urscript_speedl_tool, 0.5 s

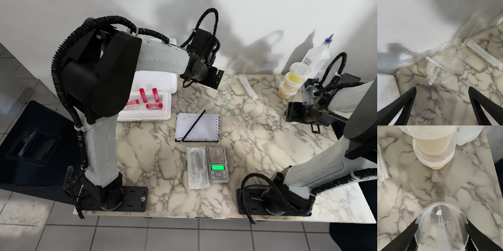R 390 542 377, 8 84 53, 99 0 -16, 64. L 63 487 523, 31 75 58, 88 0 -48, 94. Camera 573, -1 85 52, 100 1 0

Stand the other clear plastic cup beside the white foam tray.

speedl(in_tool([0.000, 0.000, 0.000, 0.00, 0.00, 0.00]), a=5) # right
rq_move(0) # right
speedl(in_tool([-0.005, -0.002, 0.084, 0.01, 0.18, 0.01]), a=5) # left
rq_move(0) # left
